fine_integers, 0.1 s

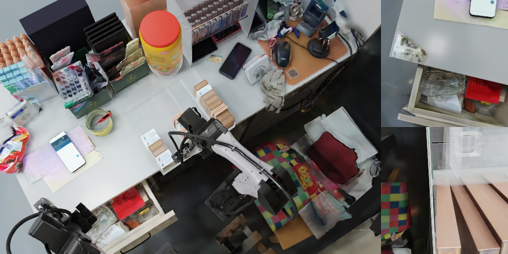R 196 -211 112, 14 -3 -99, 97 -20 14, 22. L 276 245 298, 47 -2 -88, -1 -100 1, 92. Camera 3 46 1442, 19 -20 -96, -72 -70 1
19559,-21085,11177,23447,19198,1398,2217,27600,24541,29776,30332,-169,7551,9180

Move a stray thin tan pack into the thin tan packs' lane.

19546,-21100,11159,23452,19190,1381,2721,27609,24539,29795,30328,-171,7565,9180
